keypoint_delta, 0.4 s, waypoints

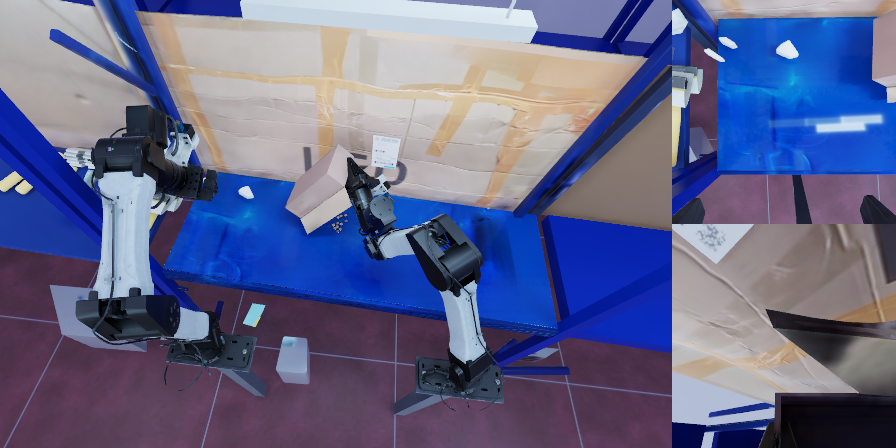R 56 700 646, -30 -30 90, -58 81 7, 3. L -301 619 488, 5 89 46, 99 1 -14, 95. Camera 938, 2 84 54, 100 -3 0

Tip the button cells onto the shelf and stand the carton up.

R510455495483524503495520502
